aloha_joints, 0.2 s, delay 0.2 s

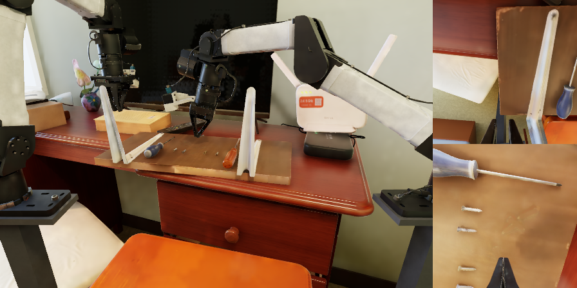R joints 56 153 149 -73 -7 -29, 295 72 60, 2 25 -97, 100 -8 0, 2. L joints -17 104 88 -74 0 -4, 319 303 132, -1 1 -100, -24 -97 -1, 15. Camera -408 1 289, 94 2 -35, 2 -100 -1
[-0.297, 1.810, 1.532, -1.299, -0.004, -0.064, 0.15, 0.979, 2.664, 2.597, -1.282, -0.122, -0.507, 0.02]

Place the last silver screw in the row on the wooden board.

[-0.297, 1.811, 1.532, -1.299, -0.004, -0.064, 0.15, 1.033, 2.611, 2.621, -1.307, -0.020, -0.053, 0.00]
